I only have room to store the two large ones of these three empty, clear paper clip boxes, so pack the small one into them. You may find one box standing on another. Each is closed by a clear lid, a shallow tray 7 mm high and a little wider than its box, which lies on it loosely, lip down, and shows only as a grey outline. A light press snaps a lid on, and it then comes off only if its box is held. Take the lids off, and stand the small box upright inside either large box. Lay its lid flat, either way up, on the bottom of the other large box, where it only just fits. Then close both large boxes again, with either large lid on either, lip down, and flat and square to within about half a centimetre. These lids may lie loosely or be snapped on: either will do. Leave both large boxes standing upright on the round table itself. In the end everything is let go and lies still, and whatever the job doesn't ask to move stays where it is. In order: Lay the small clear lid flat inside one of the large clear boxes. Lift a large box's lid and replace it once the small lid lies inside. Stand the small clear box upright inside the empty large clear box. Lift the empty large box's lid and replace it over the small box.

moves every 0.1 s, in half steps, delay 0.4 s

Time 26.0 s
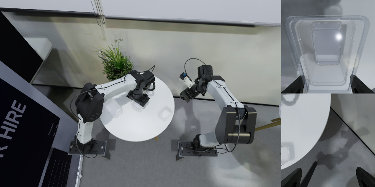C561 R565698363474592529576501565091 L492705351499600499582500442075

L498504499
L500504500
L500504500
L500504500
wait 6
L500500500500498500514
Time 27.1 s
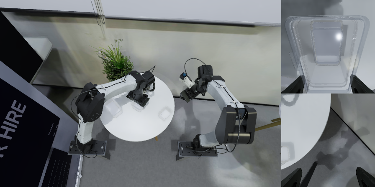C561 R565698363474592529576501565091 L492706351499600498582500442075

L500500500500498500514
L500500500500500500510
hold
hold
hold
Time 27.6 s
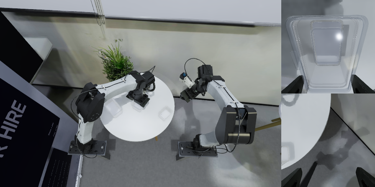C561 R565698363474592529576501565091 L492706351499600498582500443087

L503482503502500499500
L509464507503500497500
L510434507506504493500
L516408509509508490500
L526416505512520487500
L534424503515532483500
L535446495515542485500
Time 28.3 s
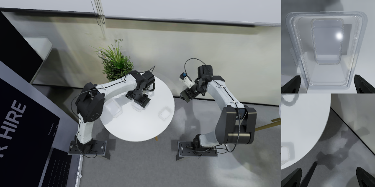C561 R565698363474592529576501565091 L492704350498600498582500443088

L536456491515546485500
L534462491515548485500
L534464489515550485500
L530466488513550485500
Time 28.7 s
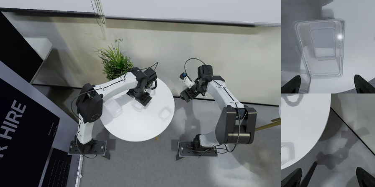C561 R565698363474592529576501565091 L495698350500600499576500435088

L529468485510550486500
L527470485510550486500
L532468484509550484500
L533470480507550483500
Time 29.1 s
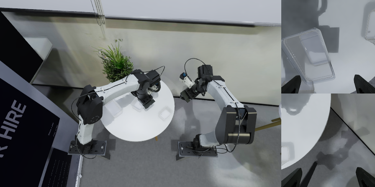C561 R565698363474592529576501565091 L501697348505600504559500419088

L535470481505550483500
L537474479505550483500
L541476480505552483500
L542476483503552482500
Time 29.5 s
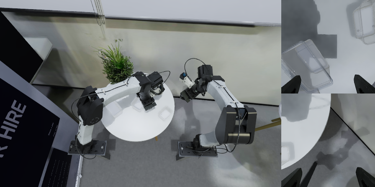C561 R565698363474592529576501565091 L507698347512599505537501407088

L544474485503552482500
L547476488501550482500
L551476489502550480500
L549480487499552481500
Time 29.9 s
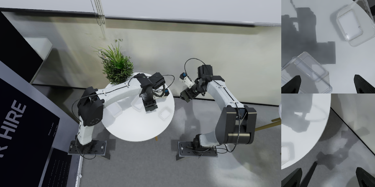C561 R565698363474592529576501565091 L511697345517598504518501402088

L547482482499552483500
L549480481497554481500
L548480476497554482500
L561458484501554475500
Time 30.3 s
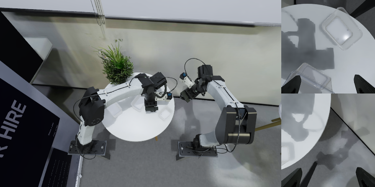C561 R565698363474592529576501565091 L516697344523597499496500400088

L575436492505554468500
L580418498508554463500
L580414498510554463500
L564448487506554473500
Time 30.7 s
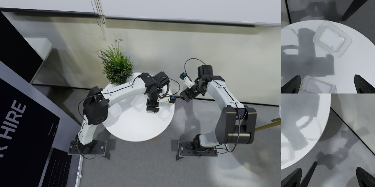C561 R565698363474592529576501565091 L522696342528596492473500404088

L552482479502554480500
L527528470496552493500
L513546470494546500500
L506546473493538502500
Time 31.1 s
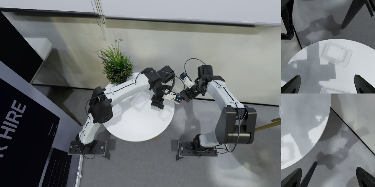C561 R565698363474592529576501565091 L533686344540591489452511413088

L509520482497528497500
L507508483495520495500
L504500485495514495500
L500504484492512498500
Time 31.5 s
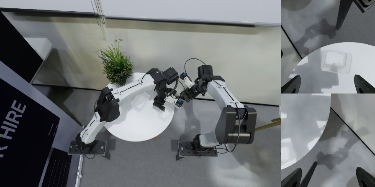C561 R565698363474592529576501565091 L534696340533592478435505424088

L497512481492510500500
L497514482492510500500
L495514480491508502500
L495516480491508502500
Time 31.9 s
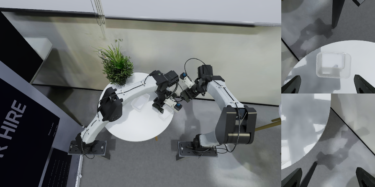C561 R565698363474592529576501565091 L534698339531592476430505429088

L493518479491506504500
L493520479491506504500
L497512482491506502500
L498508485492506500500
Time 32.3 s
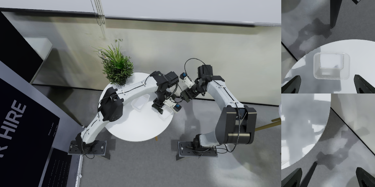C561 R565698363474592529576501565091 L533701339529592474429503430088

L499504487492506498500
L499500487492506498500
L499500487492504498500
L501500488494504498500
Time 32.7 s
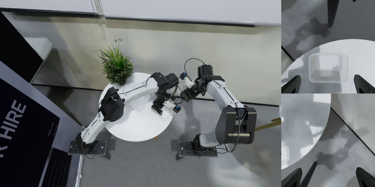C561 R565698363474592529576501565091 L533703338527593473428500430088

L499500487494504498500
L499500487492504498500
L499500487492504498500
L499498487492504498500
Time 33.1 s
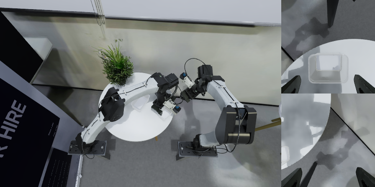C561 R565698363474592529576501565091 L533703338526592473428500431088

L499498487494504498500
L499498487494504498500
L499500487494504498500
L499504487494504498500
L502508486494504498500
L506512485494504498500
L508514486494504498500
L506518485494502498500
L506520487492502498500
L506518485492502498500
L506512487492502498500
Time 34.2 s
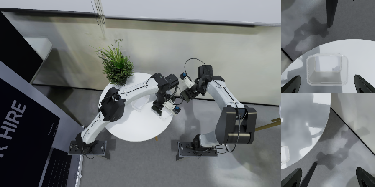C561 R565698363474592529576501565091 L533704337526593472427500431088

L504510485492500498500
L504508485492500498500
L502504486492500498500
L504500487494502498500
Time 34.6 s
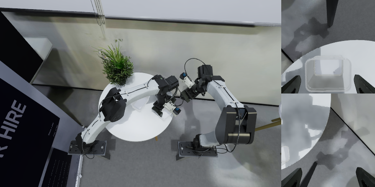C561 R565698363474592529576501565091 L534707337526592472427500432088

L503498488494502498500
L503496488494502498500
L503496490494500498500
L503496490494500498500
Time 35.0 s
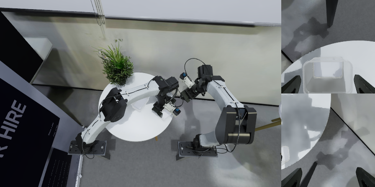C561 R565698363474592529576501565091 L534709336526592472427500431088

L503496490494500498500
L503496490494500498500
L503496490494500498500
L503496490494502498500
L503498490494502498500
L505496491495502496500
L505496491495500496500
L503496490494500498500
L503500490
L503504490
L503508490
L503512490
L503512490
L503510490
L501508490
L501506490
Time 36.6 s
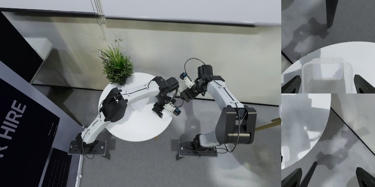C561 R565698363474592529576501565091 L534709336526592472427500431088

L501504490
L502502492
L502502492
L502502492
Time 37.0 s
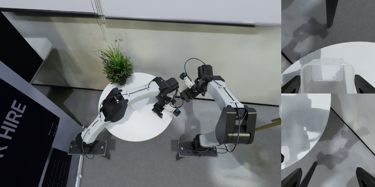C561 R565698363474592529576501565091 L534710336526592472427499431088

L502502492
L502502492
L502502492
L502504494
L501502496
hold
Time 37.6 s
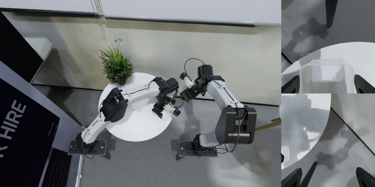C561 R565698363474592529576501565091 L534710335526592471427499431088

hold
hold
L501504498
L501504498
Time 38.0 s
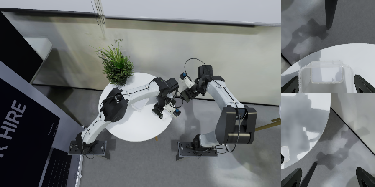C561 R565698363474592529576501565091 L534711335527591470427499432088

L498506499
L498504499
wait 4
L502498501501500498483
L502498501501500498483
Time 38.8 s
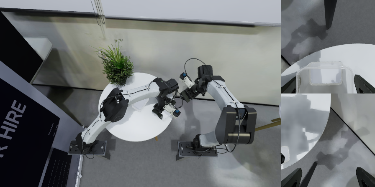C561 R565698363474592529576501565091 L534712335526592469427498432088

L500498500500500500492
L498496499500500500495
L500496500500500500495
L498498499500500500495
L503478503501500498505
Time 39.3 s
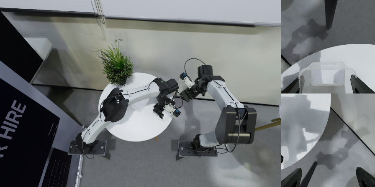C561 R565698363474592529576501565091 L534712335527591470427498432077

L507460504503500497500
L499432512504496493500
L492410521507492490500
L485400523507488490500
R491486502504502499500 L471382523508484486500
R482472503506502500500 L451378526510478486500
R478460504508502500500 L432384527507474490500
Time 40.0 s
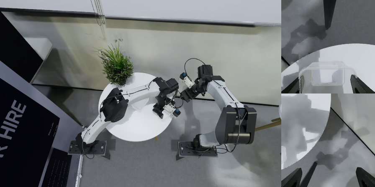C561 R565698363474592529576501565091 L533710334524592468427495431077

R486466504506504500500 L446412522506478493500
R472462504504506499500 L443426519505478495500
R453456503504506499500 L431434516505476497500
R441448504506506500500 L420426519505474495500
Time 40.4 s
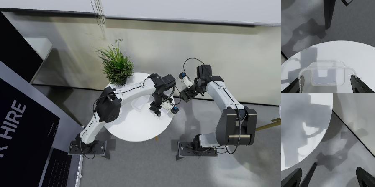C561 R562696362473591530575500566091 L526698335529591471433498426077

R459456507506510500500 L437426524508478492500
R455468506504512499500 L435438523510476493500
R443480503502512499500 L426460519508476494500
R429484501502510499500 L414468519507472498500
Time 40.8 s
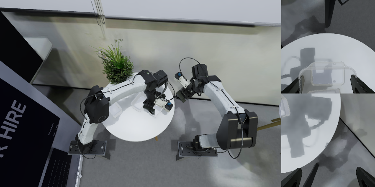C561 R554692360472591530573500568091 L517692335530591473441495419077

R428486505502512499500 L411468523507470496500
R427490507503514497500 L412468523509470496500
R427498508501514496500 L411472521509472496500
R427500507499516496500 L411474521509472496500
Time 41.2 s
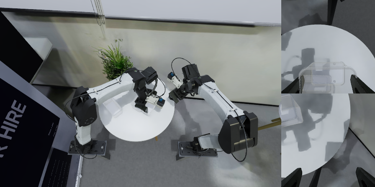C561 R543690358471591529572501569091 L506688336534591477451496413077

R426498506501516498500 L409476522511472499500
R427492508502516499500 L413476521511472499500
R425492508502514499500 L411478521511472499500
R423492509504514499500 L408482518509472498500
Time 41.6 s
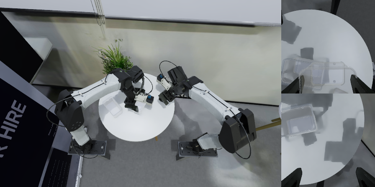C561 R529690355471591528572501570091 L492687338538591482464497407077

R421494507504514499500 L408484516508474500500
R422494505505514497500 L411482514508474500500
R420496504503514497500 L409484512508476500500
R424496505503514497500 L412484510510478501500
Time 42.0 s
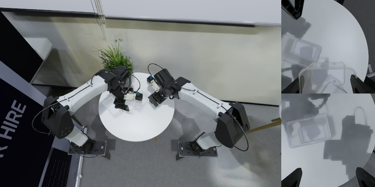C561 R513690352471592528572502569091 L476686340540591489480497402077

R426498504503512497500 L410486510510480501500
R424498504503512497500 L410486508510480503500
R424498505505512497500 L412486509508480502500
R420496504504512499500 L415486507508482500500
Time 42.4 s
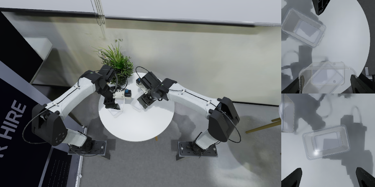C561 R499690349471592528573502569091 L463686342541591496496497400077

R420494504504512499500 L413488507510482501500
R417494506504512499500 L415488505510482501500
R415494505506510500500 L415486505508482500500
R415496505506510500500 L415486507508482500500
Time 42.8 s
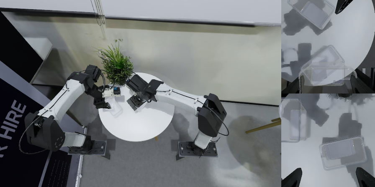C561 R487690347472592528573502568091 L451685344541591501509497400077

R420498504506510500500 L419486508508484500500
R430504505506510500500 L418482510510484503500
R440512506505510497500 L417476514512482503500
R450516507505510497500 L422472518513484504500
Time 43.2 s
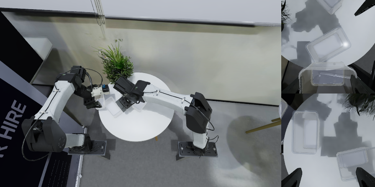C561 R473688345471591528573503568091 L436686345540591507524497403077

R460528508505510495500 L435468515517480505500
R471538506504508495500 L447464510521476506500
R481544507504508493500 L472476511517472505500
R487544509504508493500 L493488510515470504500
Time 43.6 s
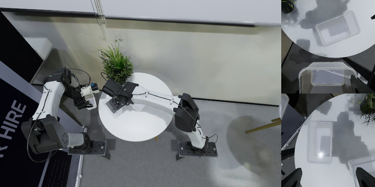C561 R462689343470591528574503568091 L423685346538591513537498407077

R490534512505508495500 L504510507504468499500
R497528512505506495500 L502520507497468497500
R501526511504506495500 L500520508497472497500
R504530509504506493500 L498514506496478499500
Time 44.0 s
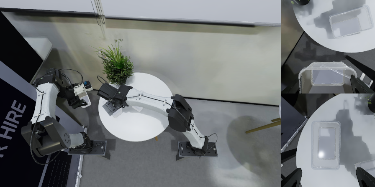C561 R459694342472592528574502567091 L417684348534591525548506412077

R506532510503506490500 L498512501496484501500
R506532508503506490500 L496510501495488503500
R506532508503504490500 L494514500493490502500
R508530508503504490500 L493516502493492502500
